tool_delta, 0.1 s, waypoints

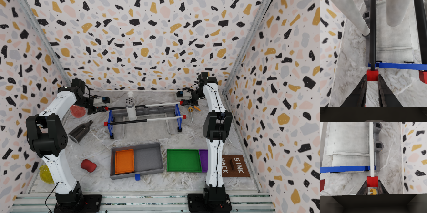R 152 733 648, -59 79 17, -11 -29 95, 22. L -315 723 585, 53 79 31, 12 29 -95, 22. Camera 873, 1 77 64, 100 -1 0

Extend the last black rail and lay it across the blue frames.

R502499495500500500478 L501500501500500499479
